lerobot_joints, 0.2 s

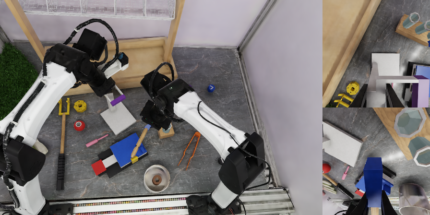R joints 35 104 90 -68 -14 62, 282 -63 135, -2 27 -96, -47 -85 -23, 17. L joints -26 114 116 -71 12 27, 400 77 201, 21 -32 -92, -81 -58 1, 24. Camera 5 -6 865, 42 -13 -90, -6 -99 11
{"right_j1.pos": 35.3, "right_j2.pos": 104.5, "right_j3.pos": 89.9, "right_j4.pos": -67.9, "right_j5.pos": -13.6, "right_j6.pos": 62.0, "right_grip.pos": 19, "left_j1.pos": -25.6, "left_j2.pos": 114.2, "left_j3.pos": 116.2, "left_j4.pos": -70.6, "left_j5.pos": 11.9, "left_j6.pos": 27.4, "left_grip.pos": 27}

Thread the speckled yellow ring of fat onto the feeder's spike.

{"right_j1.pos": 35.3, "right_j2.pos": 104.5, "right_j3.pos": 89.9, "right_j4.pos": -67.9, "right_j5.pos": -13.6, "right_j6.pos": 62.0, "right_grip.pos": 0, "left_j1.pos": -22.1, "left_j2.pos": 116.2, "left_j3.pos": 121.1, "left_j4.pos": -72.9, "left_j5.pos": 11.7, "left_j6.pos": 27.9, "left_grip.pos": 0}
